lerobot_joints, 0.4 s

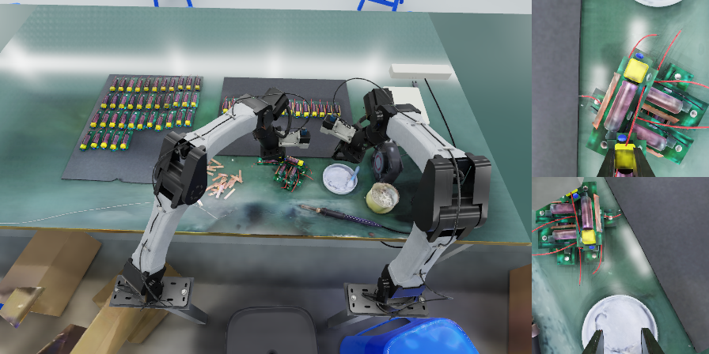R joints 6 105 82 -52 -25 -55, 389 -195 123, 20 45 -87, 91 -42 -1, 29. L joints -35 136 123 -62 17 51, 398 -27 80, 3 -37 -93, -100 -4 -2, 14. Camera -131 3 836, 52 2 -86, 3 -100 0
{"right_j1.pos": 6.5, "right_j2.pos": 104.6, "right_j3.pos": 82.4, "right_j4.pos": -51.6, "right_j5.pos": -25.0, "right_j6.pos": -55.1, "right_grip.pos": 32, "left_j1.pos": -34.9, "left_j2.pos": 135.9, "left_j3.pos": 122.6, "left_j4.pos": -62.4, "left_j5.pos": 16.6, "left_j6.pos": 51.0, "left_grip.pos": 15}

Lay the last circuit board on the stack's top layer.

{"right_j1.pos": 4.7, "right_j2.pos": 103.4, "right_j3.pos": 83.4, "right_j4.pos": -53.3, "right_j5.pos": -26.1, "right_j6.pos": -58.0, "right_grip.pos": 32, "left_j1.pos": -38.0, "left_j2.pos": 133.9, "left_j3.pos": 124.7, "left_j4.pos": -65.4, "left_j5.pos": 18.4, "left_j6.pos": 58.6, "left_grip.pos": 8}
